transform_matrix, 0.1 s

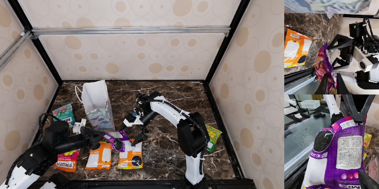R 190 5 202, -59 72 -36, 79 61 -5, 93. L 175 113 247, 45 -78 -43, 27 -34 90, 13. Camera -129 -57 884, 64 -1 -77, -1 -100 0
right matrix: -0.182 0.787 -0.590 0.190 0.316 0.615 0.723 0.005 0.931 -0.055 -0.360 0.202; gripper: 0.093
left matrix: 0.848 0.272 0.454 0.175 0.526 -0.337 -0.781 0.113 -0.059 0.901 -0.429 0.247; gripper: 0.013

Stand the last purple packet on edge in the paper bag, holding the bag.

right matrix: -0.169 0.865 -0.473 0.208 0.356 0.501 0.789 0.002 0.919 -0.035 -0.392 0.216; gripper: 0.094
left matrix: 0.863 0.245 0.443 0.155 0.505 -0.476 -0.720 0.140 0.034 0.845 -0.534 0.266; gripper: 0.007
